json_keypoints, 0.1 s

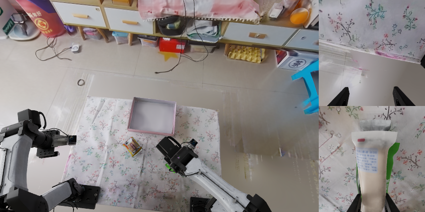R 176 -131 84, 11 -3 -99, -61 -79 -4, 33. L 180 410 124, -1 0 -100, -97 -24 0, 62. Camera 70 -48 920, 41 3 -91, 10 -99 2
{"right": {"points": [162.8, -127.0, 203.5, 192.2, -109.8, 85.4, 160.0, -152.0, 83.2]}, "left": {"points": [180.4, 409.4, 243.7, 139.8, 400.0, 123.9, 219.6, 419.9, 123.6]}}

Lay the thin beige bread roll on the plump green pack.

{"right": {"points": [162.8, -127.0, 203.5, 191.5, -110.8, 85.4, 160.8, -151.0, 83.3]}, "left": {"points": [180.5, 409.5, 243.6, 139.6, 399.9, 123.7, 220.2, 420.1, 123.5]}}
